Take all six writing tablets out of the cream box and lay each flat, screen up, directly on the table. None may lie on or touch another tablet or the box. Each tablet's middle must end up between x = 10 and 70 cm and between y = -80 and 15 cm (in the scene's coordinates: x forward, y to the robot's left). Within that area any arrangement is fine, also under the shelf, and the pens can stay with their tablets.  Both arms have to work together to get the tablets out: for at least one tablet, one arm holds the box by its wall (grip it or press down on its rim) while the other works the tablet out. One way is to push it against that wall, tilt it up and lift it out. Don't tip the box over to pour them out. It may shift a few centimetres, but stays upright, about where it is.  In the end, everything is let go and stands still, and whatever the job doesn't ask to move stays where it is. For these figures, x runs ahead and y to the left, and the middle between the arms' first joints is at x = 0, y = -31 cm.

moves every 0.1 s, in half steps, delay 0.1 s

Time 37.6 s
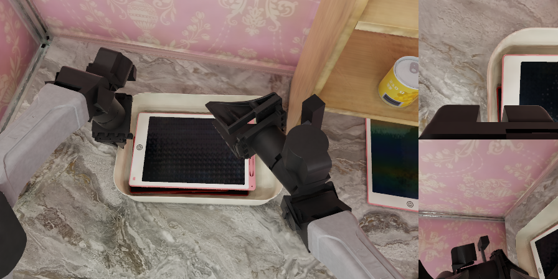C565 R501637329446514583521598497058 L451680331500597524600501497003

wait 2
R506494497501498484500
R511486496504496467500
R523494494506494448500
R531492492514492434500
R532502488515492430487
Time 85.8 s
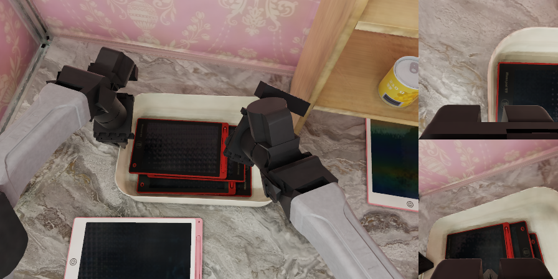C565 R510662326476567570590542490000 L452679331500597524600500497002

R542572529491488431500
R527568525493490442500
R512570522495492452500
R496570509497494472500
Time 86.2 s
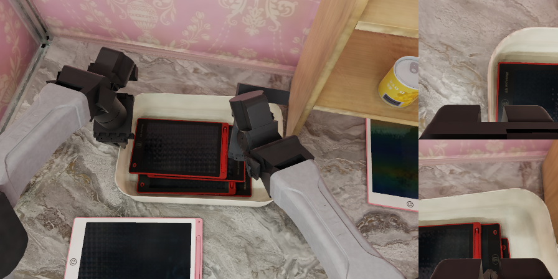C565 R518675329496577564599510493000 L452679331500597524600500497002

R484570503498494488500
R482554501
R484552493
R487552484493498495500
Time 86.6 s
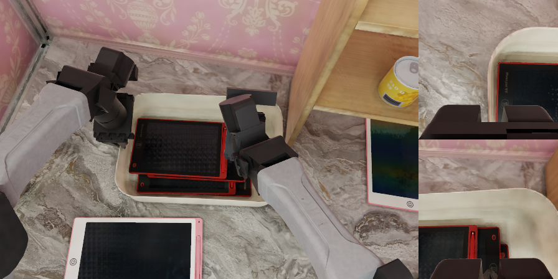C565 R517680332500576565600504495000 L452679331500597524600500497002

R488550482493498495500
R488544482493498495500
R489538484493498497500
R489536486493498497500
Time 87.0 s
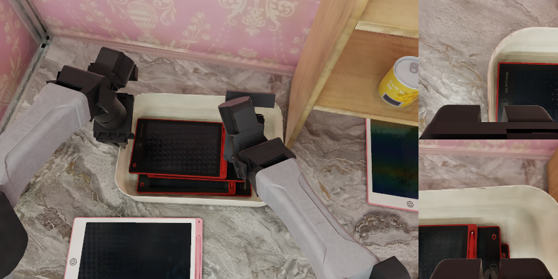C565 R517682332500577564600504495000 L452679331500597524600500497002

R489536486493498497500
R491534485495498497500
R494524489
R499510496
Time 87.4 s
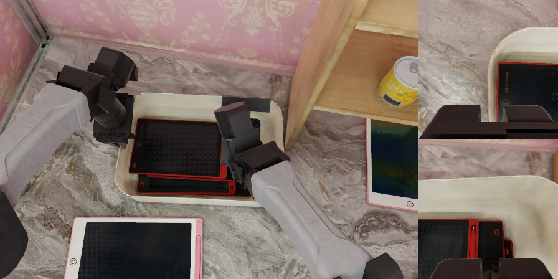C565 R516686330501578563600503496000 L452679331500597524600500497002

R500496502
R501494504
R501494504
R501494504
R500496502
R500494502
R500496502
R500496502
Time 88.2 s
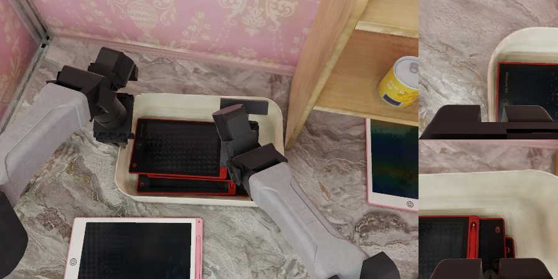C565 R516687329501578562600502496000 L452679331500597524600500497002

R500496502
R500496502
R501510496496500499500
R502522489491502496500
R494522491491502496500
R483518497493502497500
R471518499
R462518501
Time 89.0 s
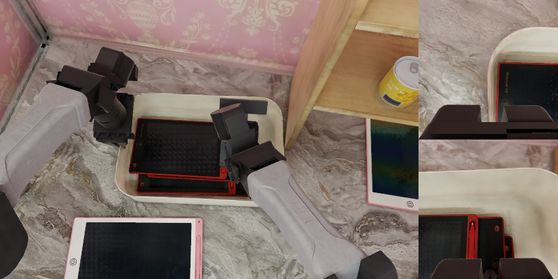C565 R516687329503579561600500495000 L452679331500597524600500497002

R449518498
R442518493496496503500
R451518491494494503500
R463518489494494503500
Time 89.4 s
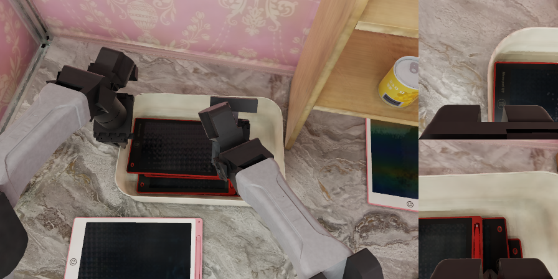C565 R512687330506579562600498494000 L452679331500597524600500497002

R474518491494496503500
R474518491495496505500
R474518491495496505500
R474518491495496505500
R474518491495496505500
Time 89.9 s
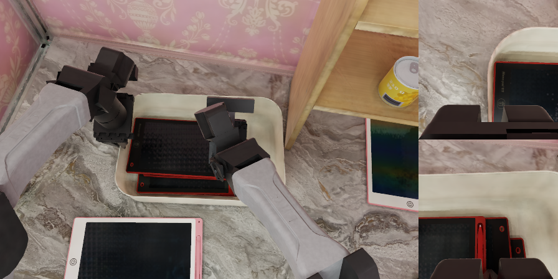C565 R511688330506579562600497493000 L452679331500597524600500497002

R476518490495496505500
R478518490495494505500
R479518488493494505500
R481518487493494503500
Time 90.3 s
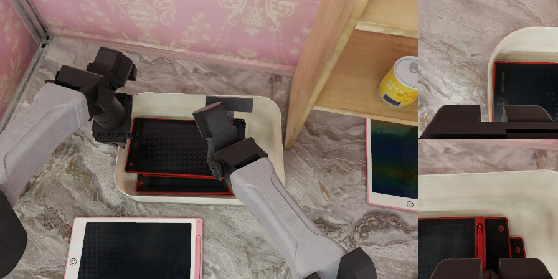C565 R510688331506578562600497493000 L452679331500597524600500497002

R481516487495494505500
R481516487495494505500
R483518487494496503500
R483516487495496505500
R483516487495496505500
R483516487494496503500
R483516487494494503500
R483516487494494503500
R483516487494494503500
R483516487494494503500
R476494490504496522500
R466470492515496538500
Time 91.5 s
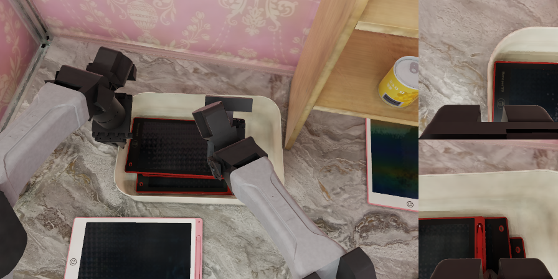C565 R510688331506578562600498493000 L451679331500597524600501498003

R469460486520498551500 L504500499
R477448478518500560500 L514500497
R475428474521502569514 L517500495
R470408473527504576507 L516500497
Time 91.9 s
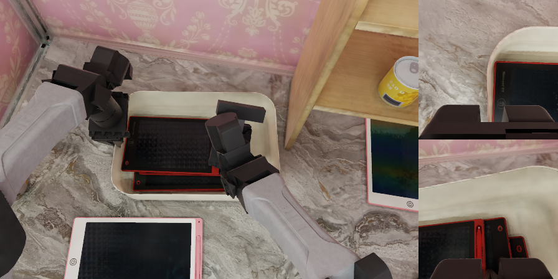C565 R508687332493568573598520491000 L449680332498597524600502500003

R468392473521502575512 L516500497
R458376473516498574506 L517500495499504496497
R456360482514494573517 L518500497499504494497
R448350485514492575511 L518500497499502494497
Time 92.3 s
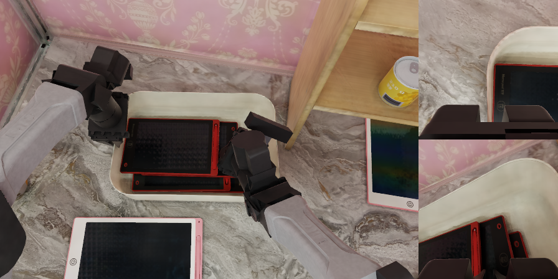C565 R509686331481558579586548486012 L449680332497597524600503499003

R440342487515490577517 L520500496499502494497
R430334487517488578511 L522500496499502494496
R422332486519488578517 L524500495498504490496
R419340483516488574511 L531500492498506488496
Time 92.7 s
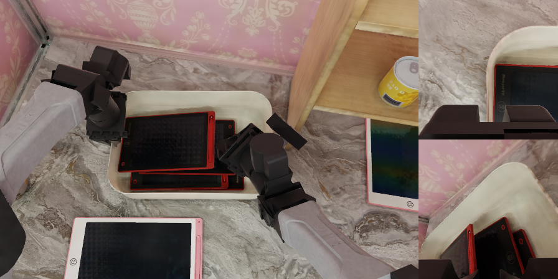C565 R507678332469547582567572484030 L447680332493597525600507501004

R418358477514488571516 L537500491497506486496
R423386472509490566509 L541498490497508486495
R427414471505490558514 L540498488497508486495
R439442477502494551508 L539498489497508486495
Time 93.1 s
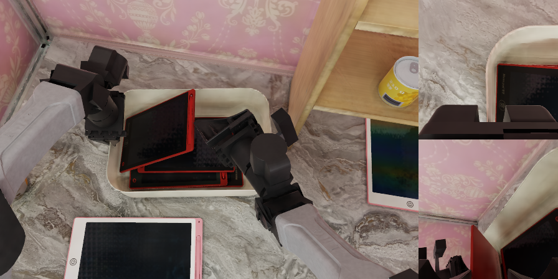C565 R494659333452523585535594494051 L446680332493597525600507501004

R488456490499500527500 L535498489498508488496
R547456511499510506500 L521498492498504492496
R570444525506518499500 L505498495
R569434532512520500500 L496498499
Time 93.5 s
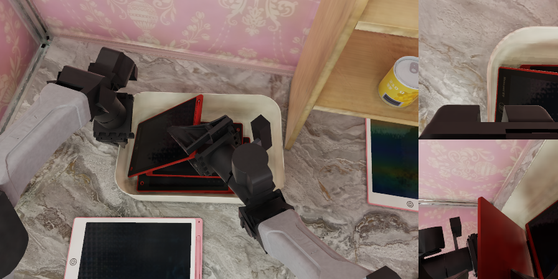C565 R483658327440519578521597492058 L452680331500597524600501498003

R563428529515520501500 L494498499
R560428527515520501500 L492498500
R561428529516522499500 L492498500
R561428529516522499500 L492498500
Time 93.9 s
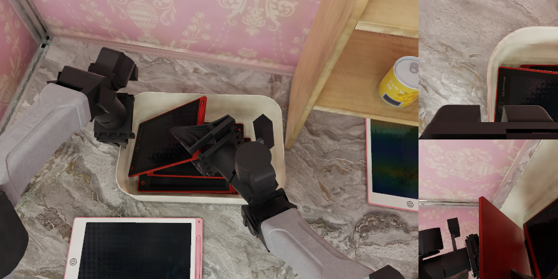C565 R484659327440520578521597491058 L452680331500597524600500497003

R554426526516520499500 L492498500
R538428519516516501500 L492498500
R520442510513510502500 L492498500
R509468502508506500500 L492498500
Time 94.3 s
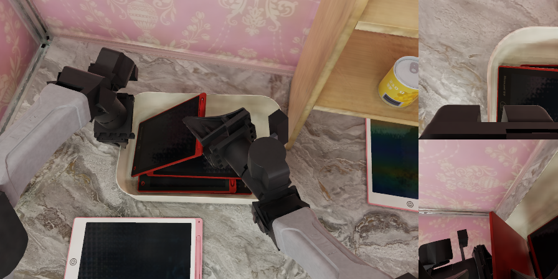C565 R490654330445517582521598493058 L452680331501597524600500497003

R502494502 L494498499
R500506500 L494498499
R498508498 L494498499
R498506498 L494498499
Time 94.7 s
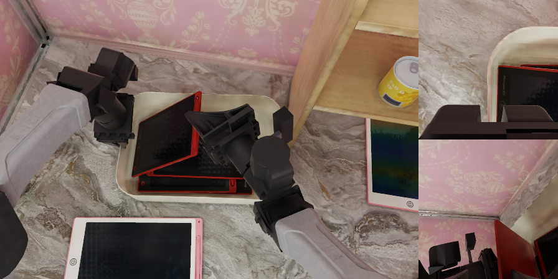C565 R491649331448514584520598497058 L452680331501597524600500497003

R496506499 L494498499
R496504499 L494498501
R496504499 L496498501
R498506498
R498504500
R498506500
R498506500
R498506500
R500506500
R500506502
R500506502
R500504500
R486528501500486478492
R474552501500472457492
R470556504497462443491
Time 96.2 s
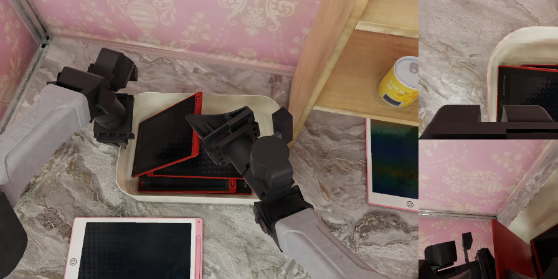C565 R491653330447519583526596494050 L452680331501597524600500498002

R473546509499458443492
R486526511498460449491
R498512513498466458495
R503500514501476471487
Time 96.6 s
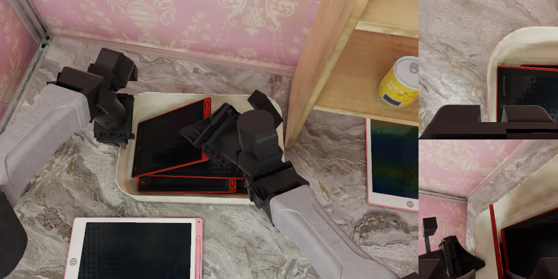C565 R489663330443545568555583491036 L452680331501597524600500498002

R503494516503484483492
R501494516503492493487
R501498514502496498492
R500500512500496500481
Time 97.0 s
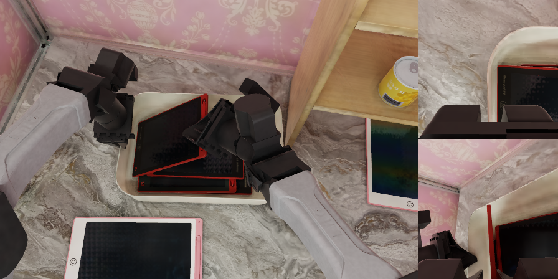C565 R489662330442551564563578495016 L452680331501597524600500498002

R500500512500498500487
R500498512500498502495
R502496508
R499494504
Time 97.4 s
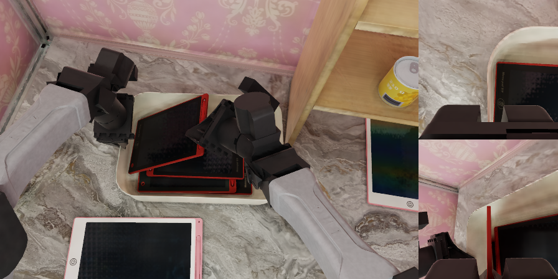C565 R489663331442552563563577495004 L452680331501597524600500498002

R502474500501502504496
R507452497503506506496
R528426485502520512496
R547400471503532516496
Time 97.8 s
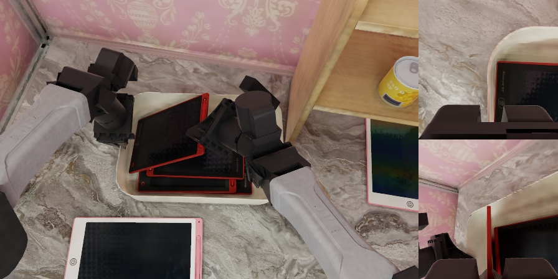C565 R489663331442552563563577495004 L452680331501597524600500498002

R574374439506548521496
R587354422513560524496
R597362402514564522496
R602384395514566520496
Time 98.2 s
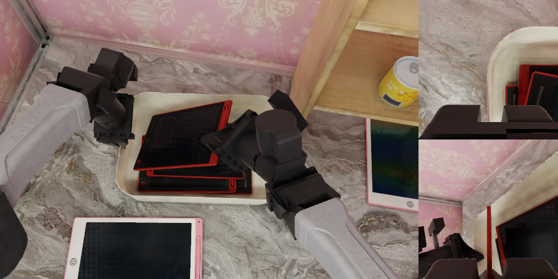C565 R499650321453548574555582483004 L452680331501597524600500498002

R609414389509564517496
R610434383509562515496
R614446380508562511496
R620452381508562511496
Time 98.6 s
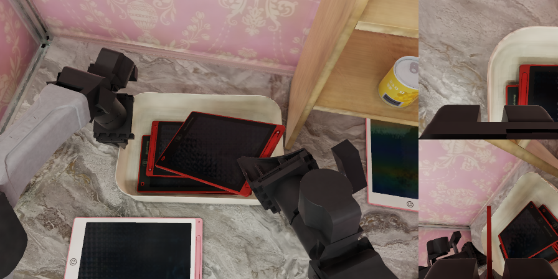C565 R516636303474541587544585473004 L452680331500597524600500498002

R625458388510562508496
R630466394510562508496
R636478401509562506496
R639486406509562506496
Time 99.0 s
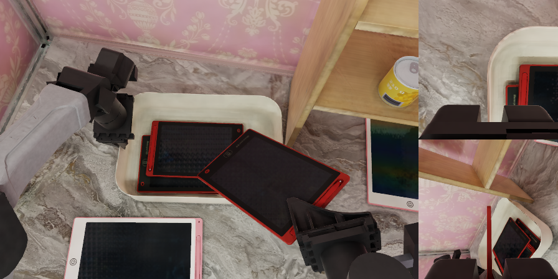C565 R534630285498539592534587464004 L452680331500597524600500498002

R644500423509564506496
R649510437509566506496
R651532469507570505496
R647548490505570503496
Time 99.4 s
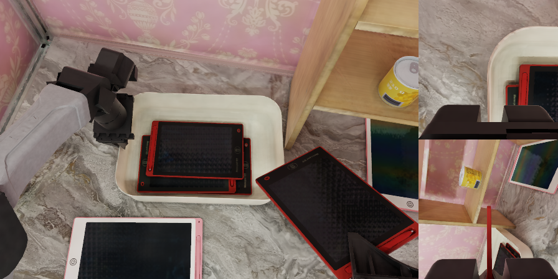C565 R555628273525537590522588458004 L452680331500597524600501498002

R615560515502558502496
R585562530500546502496
R547550522498528502496
R529536503498518500496
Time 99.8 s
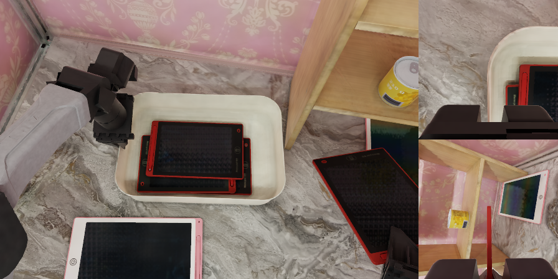C565 R571634277548536580509589455004 L452680331500597524600501498002

R517518491502512502496
R514512489504510501496
R514512489504508501496
R512514490504508499496
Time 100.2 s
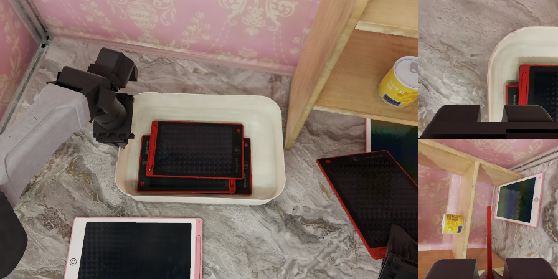C565 R573636278550537578508588453004 L452680331500597524600501498002

R512510490502506500496
R509500492
R503494495
R502496498
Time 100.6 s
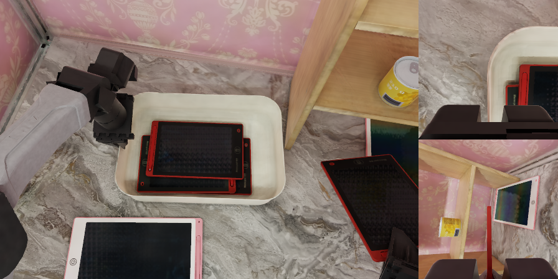C565 R574637277552536577507588454004 L452680331500597524600501498002

hold
hold
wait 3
R478506492494480501496
R456510484488458500496
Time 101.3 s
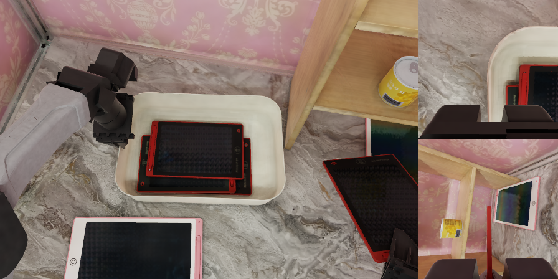C565 R574637276552536577506589454004 L452680331500597524600501498002

R438510465480440500496
R426512453475428499496
R420504446477422498496
R418488446484420499496
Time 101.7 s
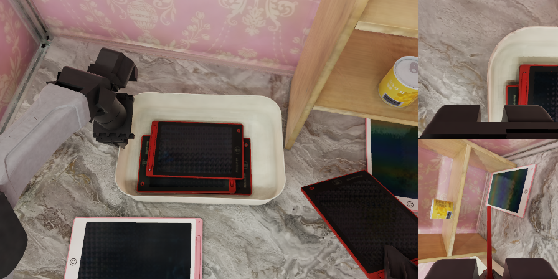C565 R570641270534546582516583447004 L452680331500597524600501498002

R418474444485420499496
R418462442489420498496
R422458442493422497496
R425462439493422497496
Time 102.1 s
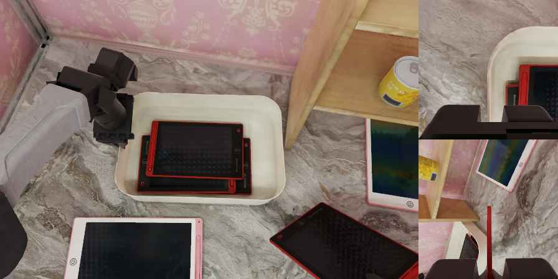C565 R562644259507559580532575442004 L452680331500597524600501498002

R429468436493424497496
R433470437493424497496
R437476439493426497496
R440476442496428499496
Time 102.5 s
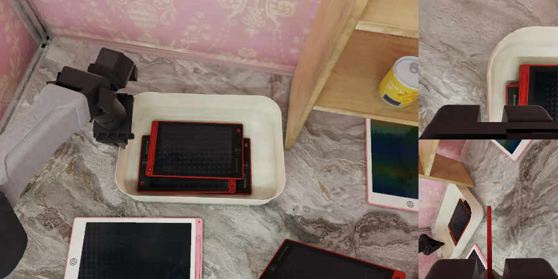C565 R555643249486566574547570446004 L452680331500597524600501498002

R442482444493428497496
R446484443493430497496
R449486445493432497496
R447490445494432499496
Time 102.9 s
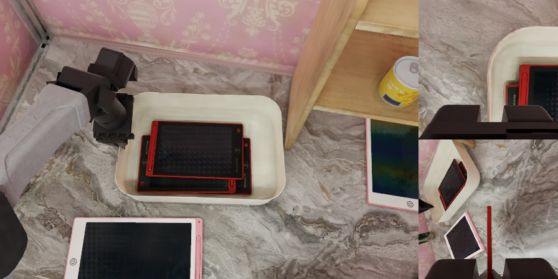C565 R547645238464575556564563457004 L452680331500597524600501498002

R444496450493432497496
R442504452491434498496
R450514465494450499496
R463526479496468501496
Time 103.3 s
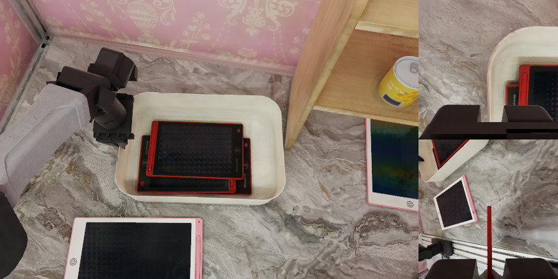C565 R539648230450580535577559475004 L452680331500597524600501498002

R477520488498482502496
R487514486494490501496
R521520484506478501516
R553538478518464501516
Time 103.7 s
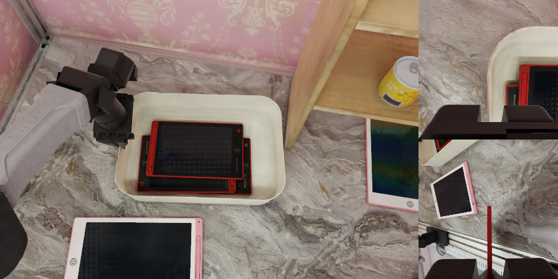C565 R537651228448580530579558482005 L452680331500597524600501498002

R580576472516466501518
R587604473517468503500
R575622475509476506505
R559628477506482509505
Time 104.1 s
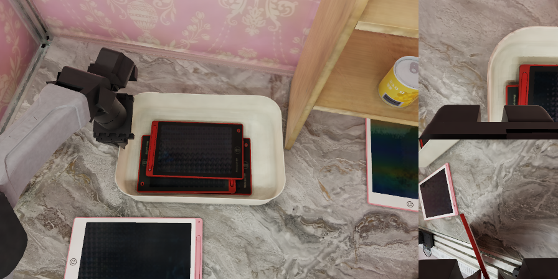C565 R551664225448580531579559482024 L452680331500597524600501498002

R535620483508484509505
R518610486508484509500
R521558484503486507500
R531508480502490508500
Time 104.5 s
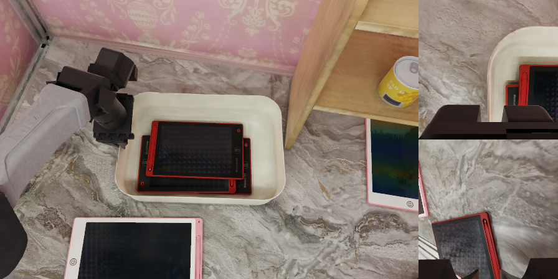C565 R559685223445578530578561484029 L452680331500597524600501498002

R535458489503494506500
R535426501504494501500
R531444512507494497500
R523472512509494494500
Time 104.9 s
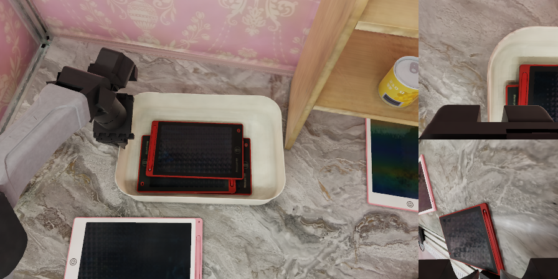C565 R561680220440575528573565481029 L452680331500597524600501498002

R511488506506494497500
R509490504504496497500
R509490504
R507488505
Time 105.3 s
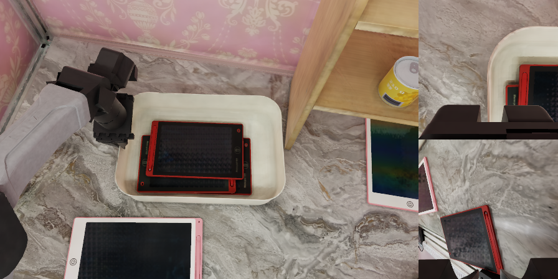C565 R563678221441575529574565483029 L452680331500597524600501498002

R507492505
R505496503
R502498502
hold
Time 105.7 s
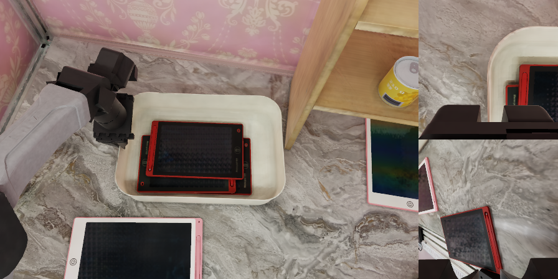C565 R564677222441576529575564485029 L452680331500597524600501498002

hold
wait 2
R483500505484510493500
R465502509471518485500
R443508523467520468488
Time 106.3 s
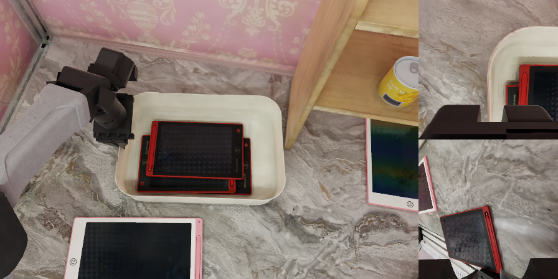C565 R563677222444578527577561484029 L452680331500597524600501498002

R428518528465522458488
R412528519469520455489
R414538506470522451495
R414548496474516450493
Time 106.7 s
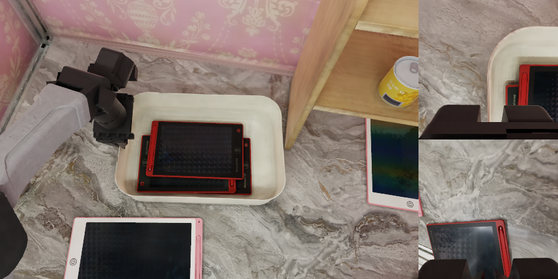C565 R551678229463591520592539491010 L452680331500597524600501498002

R416550496480510449500
R433552499487508462495
R445548509495506476500
R465546507499506486500
